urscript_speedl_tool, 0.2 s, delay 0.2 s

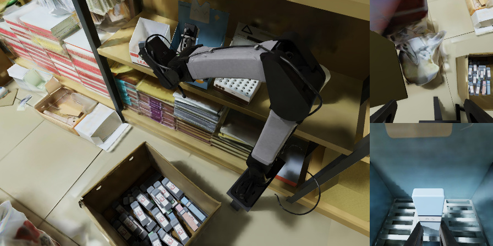R 26 478 581, 35 33 88, 92 2 -38, 22. L -439 378 -46, -32 89 31, 69 0 72, 92. Camera 1023, 0 83 56, 100 0 0

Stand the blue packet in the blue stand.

speedl(in_tool([-0.003, -0.020, -0.040, 0.07, -0.03, 0.01]), a=5) # right
rq_move(127) # right
speedl(in_tool([0.000, 0.000, 0.000, 0.00, 0.00, 0.00]), a=5) # left
rq_move(0) # left
